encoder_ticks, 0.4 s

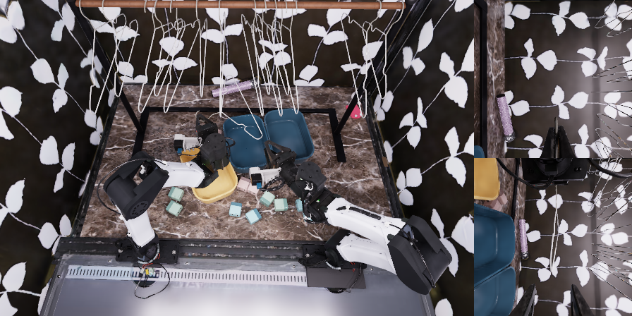R joints 42 62 21 38 8 -87, 283 -78 229, 83 56 -7, 8 0 100, 35. L joints -43 100 46 56 -68 -89, 397 148 223, 90 43 -1, 1 0 100, 4. Camera -170 9 961, 49 1 -87, 3 -100 0
2528,2758,2291,2476,2138,1056,35,1560,3182,2573,2689,1270,1041,4

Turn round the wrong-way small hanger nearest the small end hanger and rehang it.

2538,2759,2304,2501,2174,1021,36,1557,3184,2588,2671,1268,1042,0
